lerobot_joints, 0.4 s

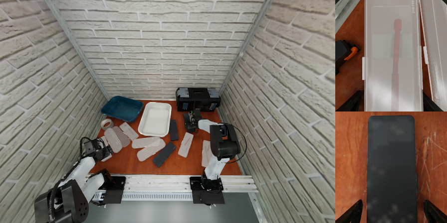R joints 5 106 59 -13 -1 -2, 425 -265 30, 48 6 -87, 13 -99 1, 86. L joints 27 56 14 -19 -3 -7, 180 408 15, 38 26 -89, 57 -82 0, 82. Camera -47 -57 800, 63 0 -78, 0 -100 1
{"right_j1.pos": 5.2, "right_j2.pos": 106.3, "right_j3.pos": 59.5, "right_j4.pos": -12.7, "right_j5.pos": -0.9, "right_j6.pos": -2.2, "right_grip.pos": 92, "left_j1.pos": 27.1, "left_j2.pos": 56.3, "left_j3.pos": 13.6, "left_j4.pos": -19.3, "left_j5.pos": -3.3, "left_j6.pos": -6.9, "left_grip.pos": 88}

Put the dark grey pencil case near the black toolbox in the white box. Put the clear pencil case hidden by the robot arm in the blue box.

{"right_j1.pos": 5.3, "right_j2.pos": 108.4, "right_j3.pos": 56.2, "right_j4.pos": -6.8, "right_j5.pos": -0.9, "right_j6.pos": -2.1, "right_grip.pos": 49, "left_j1.pos": 26.0, "left_j2.pos": 58.2, "left_j3.pos": 12.9, "left_j4.pos": -14.5, "left_j5.pos": -3.9, "left_j6.pos": -8.6, "left_grip.pos": 47}
